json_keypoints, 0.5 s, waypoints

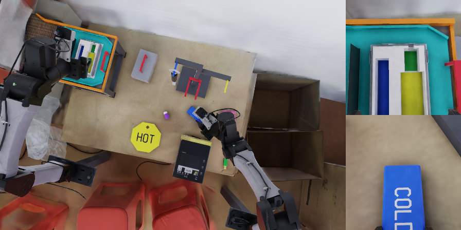R 365 -73 23, 28 61 -74, 90 -44 -2, 34. L 430 397 251, 58 -2 -82, 1 -100 3, 74. Camera 290 26 1010, 6 2 -100, 28 -96 0
{"right": {"points": [331.5, -146.7, 111.4, 341.1, -61.4, 23.5, 389.2, -84.9, 22.2]}, "left": {"points": [361.1, 398.8, 348.6, 431.0, 350.0, 252.1, 429.7, 443.9, 249.4]}}

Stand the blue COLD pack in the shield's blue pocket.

{"right": {"points": [289.1, -116.0, 201.3, 319.4, -28.5, 124.4, 337.9, -30.7, 131.7]}, "left": {"points": [300.0, 339.5, 346.8, 333.8, 250.0, 267.1, 363.0, 305.3, 245.1]}}
